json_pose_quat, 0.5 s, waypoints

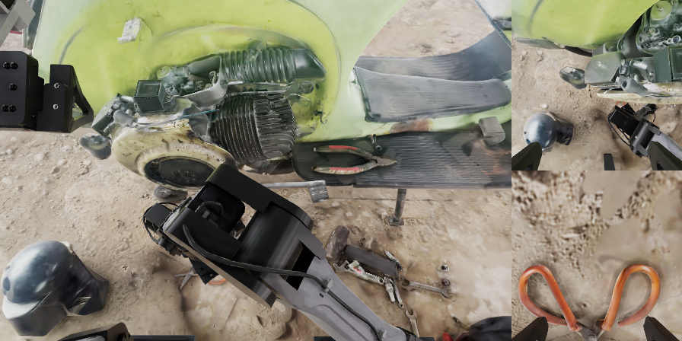R 210 118 49, 4 -8 -100, -81 -59 2, 82. L 272 255 516, 49 1 -87, 1 -100 -1, 92. Camera 47 2 755, 52 0 -86, 1 -100 1
{"right": {"position": [0.210, 0.118, 0.049], "rotation": [0.026, 0.891, -0.453, 0.034], "gripper": 0.082}, "left": {"position": [0.272, 0.255, 0.516], "rotation": [0.007, -0.968, -0.001, -0.252], "gripper": 0.092}}

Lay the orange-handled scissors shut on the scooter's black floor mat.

{"right": {"position": [0.214, 0.123, 0.014], "rotation": [0.011, 0.895, -0.446, 0.014], "gripper": 0.083}}
